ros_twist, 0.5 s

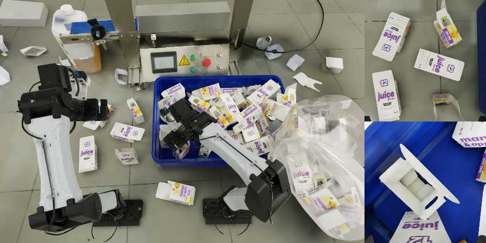R 258 -20 151, 30 27 -92, 71 -71 2, 95. L 273 265 309, 47 -1 -88, 2 -100 3, 95. Camera -87 -17 875, 49 -3 -87, -2 -100 2

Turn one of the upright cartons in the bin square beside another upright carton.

right_twist: {linear: {x: 0.001, y: 0.000, z: -0.001}, angular: {x: -0.01, y: -0.01, z: 0.00}}
right_gripper: {position: 0.095}
left_twist: {linear: {x: 0.000, y: 0.000, z: 0.000}, angular: {x: 0.00, y: 0.00, z: 0.00}}
left_gripper: {position: 0.095}
